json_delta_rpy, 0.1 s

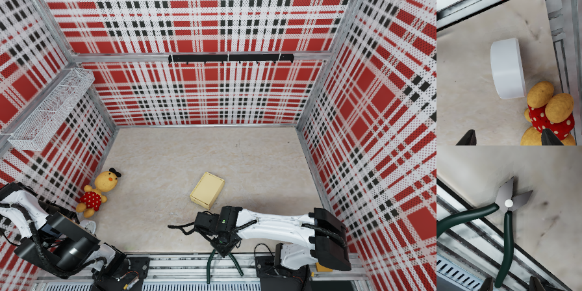R 57 -94 88, -1 -1 -100, 71 -70 0, 32. L 126 480 151, 11 -5 -99, 36 93 -1, 55. Camera -120 -68 875, 64 0 -77, -1 -100 -1

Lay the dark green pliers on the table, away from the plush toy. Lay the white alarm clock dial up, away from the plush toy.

{"right": {"grip": 0.34}, "left": {"position": {"x": -0.1, "y": 0.3, "z": -0.3}, "rotation": {"roll": -0.1, "pitch": 0.0, "yaw": 0.2}, "grip": 0.59}}
